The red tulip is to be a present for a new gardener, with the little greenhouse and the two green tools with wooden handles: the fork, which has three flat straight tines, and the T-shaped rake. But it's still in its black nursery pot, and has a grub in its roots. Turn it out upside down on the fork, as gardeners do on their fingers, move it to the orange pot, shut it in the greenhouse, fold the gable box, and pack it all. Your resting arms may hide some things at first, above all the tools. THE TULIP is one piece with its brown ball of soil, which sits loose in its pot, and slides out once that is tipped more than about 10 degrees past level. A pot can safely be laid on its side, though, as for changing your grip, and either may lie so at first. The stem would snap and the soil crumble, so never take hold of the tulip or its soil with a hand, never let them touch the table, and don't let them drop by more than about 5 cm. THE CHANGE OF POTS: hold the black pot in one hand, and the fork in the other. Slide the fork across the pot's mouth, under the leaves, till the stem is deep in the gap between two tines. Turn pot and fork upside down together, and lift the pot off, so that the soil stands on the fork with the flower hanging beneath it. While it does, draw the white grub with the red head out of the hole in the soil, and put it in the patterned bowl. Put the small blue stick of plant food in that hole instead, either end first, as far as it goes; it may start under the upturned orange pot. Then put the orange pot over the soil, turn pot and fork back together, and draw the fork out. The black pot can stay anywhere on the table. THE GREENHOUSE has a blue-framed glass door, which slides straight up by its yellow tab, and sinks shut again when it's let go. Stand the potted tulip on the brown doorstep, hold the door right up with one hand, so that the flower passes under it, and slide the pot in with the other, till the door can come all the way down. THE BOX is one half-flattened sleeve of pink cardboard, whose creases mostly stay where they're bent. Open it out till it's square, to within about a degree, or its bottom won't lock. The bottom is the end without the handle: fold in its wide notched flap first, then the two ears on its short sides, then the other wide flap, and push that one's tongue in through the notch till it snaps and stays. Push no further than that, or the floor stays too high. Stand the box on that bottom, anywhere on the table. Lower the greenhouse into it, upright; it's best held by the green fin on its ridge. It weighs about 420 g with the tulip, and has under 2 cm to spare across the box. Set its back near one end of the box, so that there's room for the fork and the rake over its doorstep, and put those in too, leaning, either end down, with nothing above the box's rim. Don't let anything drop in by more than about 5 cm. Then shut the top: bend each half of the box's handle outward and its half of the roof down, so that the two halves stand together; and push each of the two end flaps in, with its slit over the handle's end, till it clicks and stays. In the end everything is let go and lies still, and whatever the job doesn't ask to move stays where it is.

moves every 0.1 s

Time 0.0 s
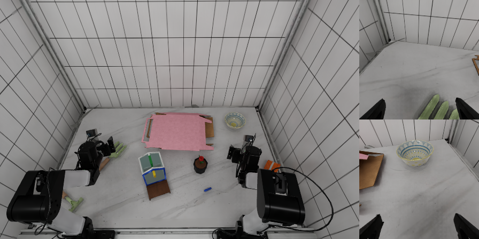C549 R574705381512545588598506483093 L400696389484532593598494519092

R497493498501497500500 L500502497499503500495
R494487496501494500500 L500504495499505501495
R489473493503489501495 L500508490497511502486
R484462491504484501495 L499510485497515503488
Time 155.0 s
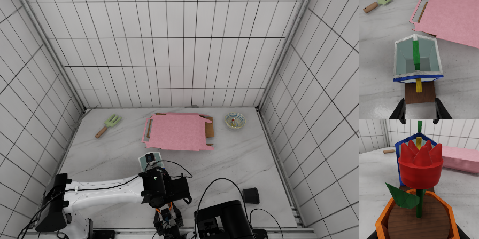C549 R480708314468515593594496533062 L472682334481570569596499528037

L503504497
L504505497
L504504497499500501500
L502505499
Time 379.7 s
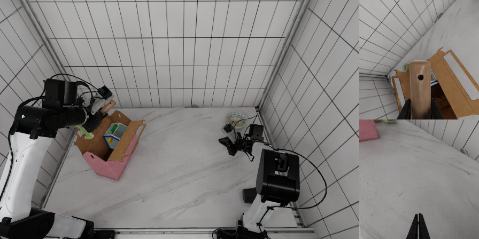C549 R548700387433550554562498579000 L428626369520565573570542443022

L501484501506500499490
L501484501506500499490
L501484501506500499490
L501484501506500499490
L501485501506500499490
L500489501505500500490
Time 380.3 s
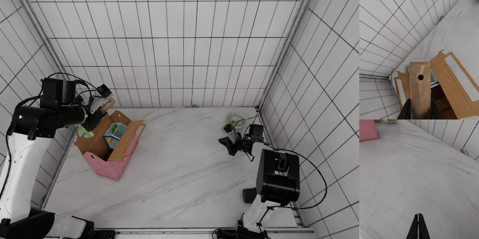C549 R548700387433550554562498579000 L429624369521563575570543444022

L500493501503500500490
L500494501
L500494500
L500495500
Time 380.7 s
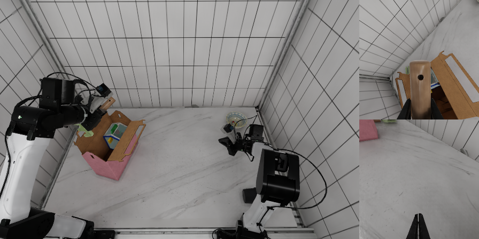C549 R548700387433550554562498579000 L429623369521562575571544444022

L500497500
L500497500
L500497500
L500497500
L500497500
L500497501
L500497501
L500497501
L500497501
L500497500
L500498501
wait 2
L515499498502507502490
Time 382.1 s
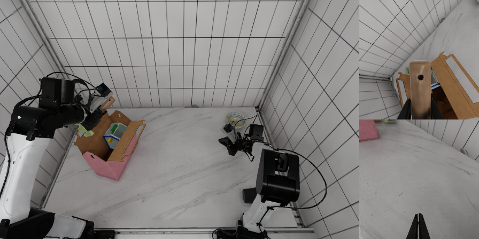C549 R548700387433550554562498579000 L429622370521562576570545444022

L530499496503514505490
L529499496502514505490
L531501495502515506490
L533501495503517507490
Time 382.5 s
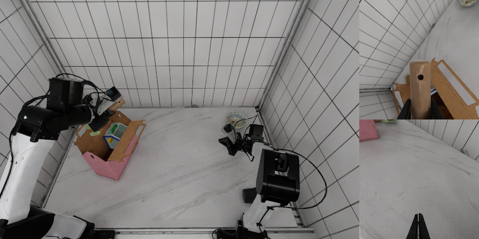C549 R548700387433550554562498579000 L439621367529561574558550436022

L528503495502514507490
L532502493503516507490
L533501492503517507490
L529501492503514506490
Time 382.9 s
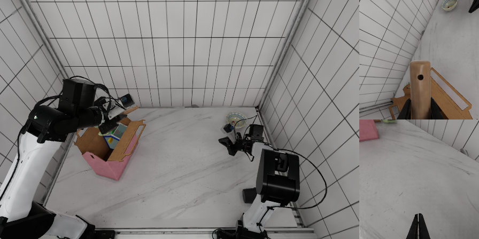C549 R548700387433550554562498579000 L450622364538561569542555428022

L530501490503515506490
L532502488504517507490
L528502490503514506490
L530503487504515506490
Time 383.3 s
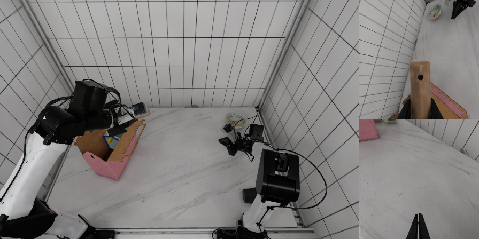C549 R548700387433550554562498579000 L460622360546561564526560424022

L532503485504516507490
L528502487504515506490
L529504486504516506490
L530507484504517507490
